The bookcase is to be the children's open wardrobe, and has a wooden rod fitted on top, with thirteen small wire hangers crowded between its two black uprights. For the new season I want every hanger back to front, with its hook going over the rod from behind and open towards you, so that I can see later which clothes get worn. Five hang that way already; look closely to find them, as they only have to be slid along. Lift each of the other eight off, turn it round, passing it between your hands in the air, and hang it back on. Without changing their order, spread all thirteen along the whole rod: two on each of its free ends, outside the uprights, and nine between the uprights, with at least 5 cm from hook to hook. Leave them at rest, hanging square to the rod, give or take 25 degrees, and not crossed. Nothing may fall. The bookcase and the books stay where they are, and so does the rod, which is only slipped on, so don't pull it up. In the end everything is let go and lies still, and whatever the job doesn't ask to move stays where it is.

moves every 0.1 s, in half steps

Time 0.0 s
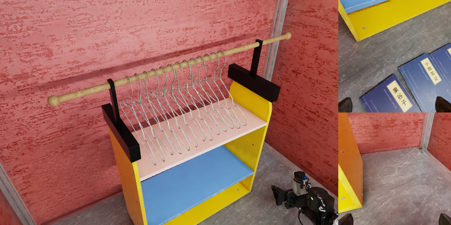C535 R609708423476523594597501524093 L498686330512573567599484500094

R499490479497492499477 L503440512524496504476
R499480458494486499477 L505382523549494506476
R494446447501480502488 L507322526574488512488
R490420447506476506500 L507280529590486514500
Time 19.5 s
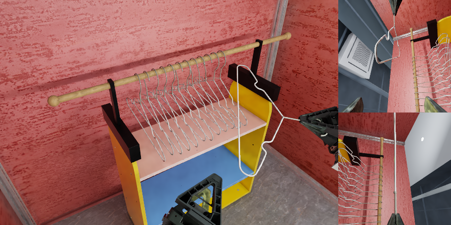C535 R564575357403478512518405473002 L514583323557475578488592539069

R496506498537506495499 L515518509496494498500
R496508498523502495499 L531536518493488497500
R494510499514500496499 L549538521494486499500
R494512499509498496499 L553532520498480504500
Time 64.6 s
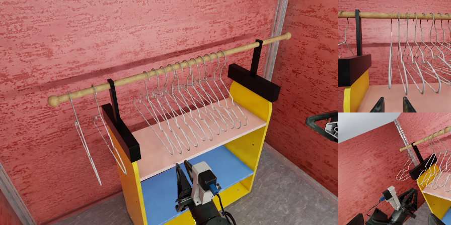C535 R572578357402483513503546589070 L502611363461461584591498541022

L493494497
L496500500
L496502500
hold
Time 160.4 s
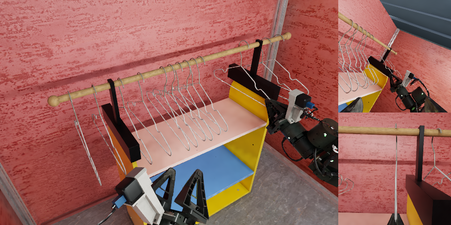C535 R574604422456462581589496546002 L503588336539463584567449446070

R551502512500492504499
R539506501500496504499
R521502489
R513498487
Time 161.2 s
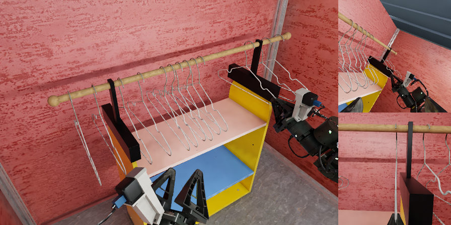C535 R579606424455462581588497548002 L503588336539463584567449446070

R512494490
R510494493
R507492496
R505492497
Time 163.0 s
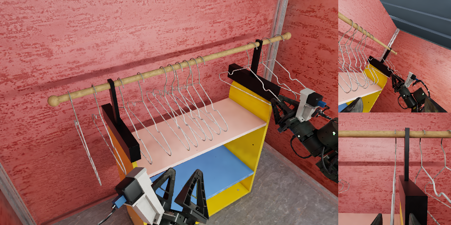C535 R581605423456460580588498548029 L503588336539463584567449446070

R533528436
R532542417497506495500
R522546419497508492500
R475532435497514492500
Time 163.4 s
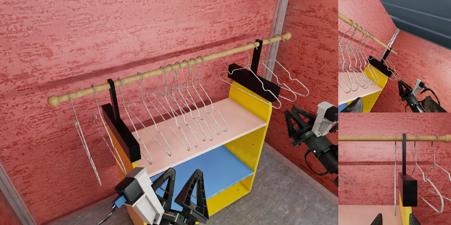C535 R587607409458459581589499546029 L503588336539463584567449446070

R440522451497520495500
R400508445498522497491
R387502439497524499491
R383494433498524501495
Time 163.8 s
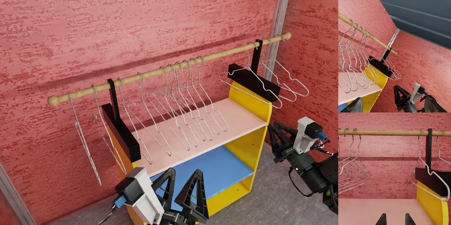C535 R567610396458461582589498545021 L503588336539463584567449446070

R385490429499522503500
R387492442501518502500
R384496453500512500500
R408502476501506497500
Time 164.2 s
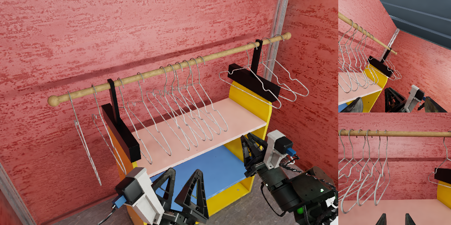C535 R546610385461460583591500542021 L503588336539463584567449446070

R434508490500500496500
R466506498
R479502497
R480504499
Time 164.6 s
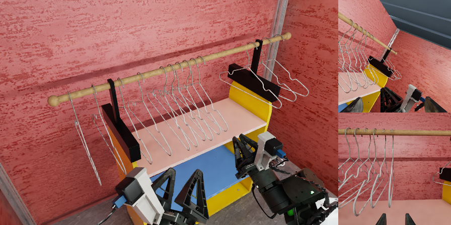C535 R543610385461460583591500542021 L503588336539463584567449446070

R480508499501500494500
R479508497501500494500
R479508497501500494500
R480508499500498493500
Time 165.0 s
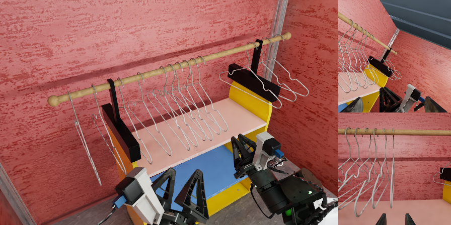C535 R541611385462460583591500542021 L503588336539463584567449446070

R487506499501500494500
R493502497
R493502497
R494504499
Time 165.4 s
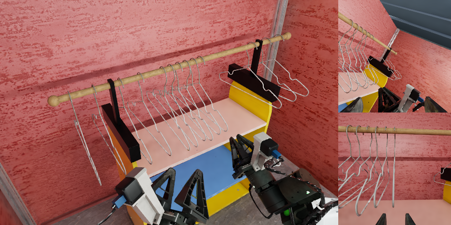C535 R541611385462461583591498541021 L503588336539463584567449446070

R496502498
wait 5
R493494514501500497500
R486486530500502496500
R487488528
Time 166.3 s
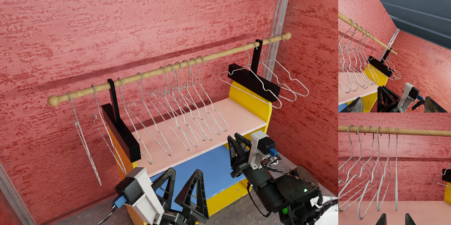C535 R539609386461461584591497541021 L503588336539463584567449446070

R492496522
R495506510
R496504505
R497502507
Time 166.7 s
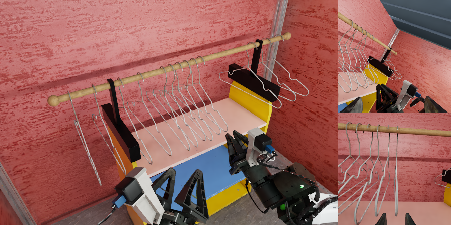C535 R538609388461462584591495540021 L503588336539463584567449446070

R499500506
R490496518500496500500
R481494529
R476488537
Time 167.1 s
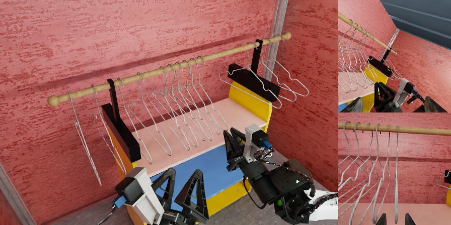C535 R537608391460462584591496541021 L503588336539463584567449446070

R476486537
R482486528
R490484521
R498488511
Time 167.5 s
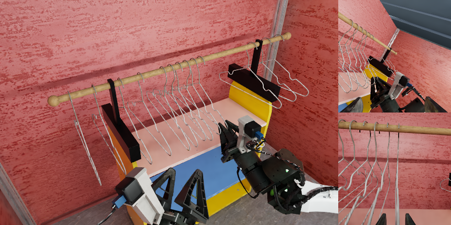C535 R534606396460462583591495542021 L503588336539463584567449446070

R502494503501500502500
R502498499501502502479
R503500498501502502479
R503500498501502502494
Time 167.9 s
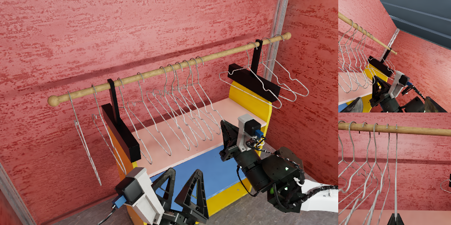C535 R534606397460462583591495542002 L503588336539463584567449446070

R503500498
R503500498
R503500498
R523480506500498504499
R543462515500496507499
R565472527500492504499
